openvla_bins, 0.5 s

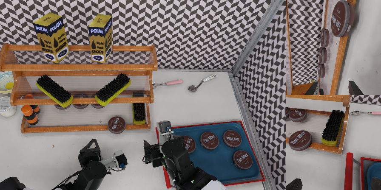R 51 154 828, -30 -38 88, 95 -19 24, 88. L -167 179 852, -2 -58 81, 9 81 58, 39. Camera 895, 9 -55 -83

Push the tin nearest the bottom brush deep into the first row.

182 136 132 122 130 128 239 175 122 144 127 127 126 110
